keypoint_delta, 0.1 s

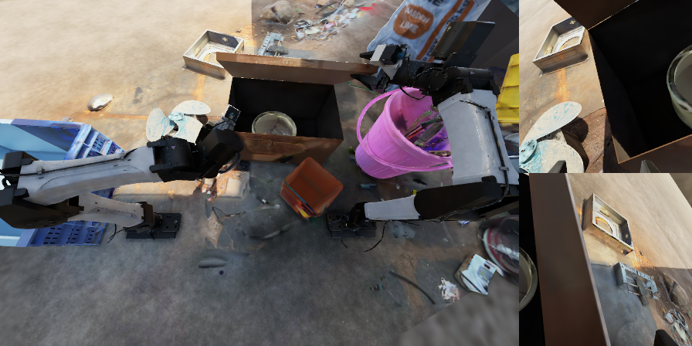R 305 308 475, -74 29 61, 27 -70 66, 50. L -95 428 337, 6 36 93, 86 45 -23, 44. Camera 710, 4 92 39, 100 -5 0

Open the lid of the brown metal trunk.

R509490528479484476494501497 L477523494481503504485479502
